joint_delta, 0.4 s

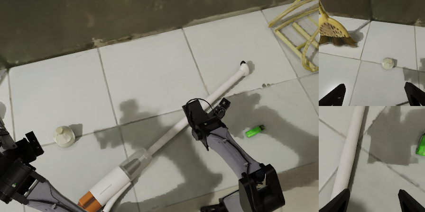R joints 16 80 54 -42 32 60, 312 -215 112, 44 -42 -79, -75 -66 -7, 75. L joints 49 74 103 -75 23 22, 241 400 369, 70 23 -67, 32 -95 0, 92. Camera -104 52 1204, 43 -7 -90, -16 -99 0

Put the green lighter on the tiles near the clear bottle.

R378476497464495479499
